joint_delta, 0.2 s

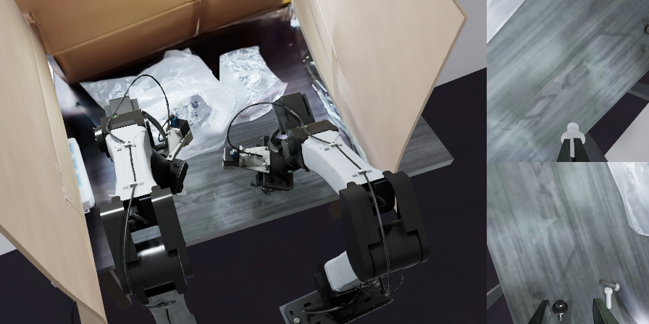R joints -6 79 45 -36 -24 -71, 291 -109 75, 35 38 -86, 90 -39 20, 36. L joints -7 103 79 -66 21 39, 318 51 98, -4 -36 -93, -71 -65 28, 5. Camera -188 130 1048, 46 -20 -86, -41 -91 0

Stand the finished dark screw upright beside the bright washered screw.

R535565565434621500499 L494464438534401483495
